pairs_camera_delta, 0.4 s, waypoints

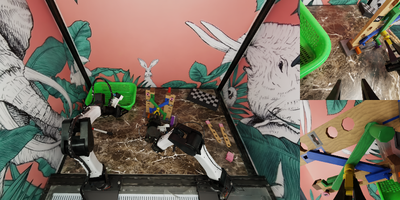R 45 93 898, 27 -77 58, -40 46 79, 10. L -166 72 899, 75 6 65, 63 20 -75, 32. Camera 879, 1 -64 -77

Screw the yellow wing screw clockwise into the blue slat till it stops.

R: position x=+0 y=+0 z=+0 rotation rx=+0.0 ry=-0.2 rz=-0.1 grip=+39 | L: position x=+0 y=-1 z=-1 rotation rx=+0.2 ry=+0.2 rz=+0.3 grip=+1
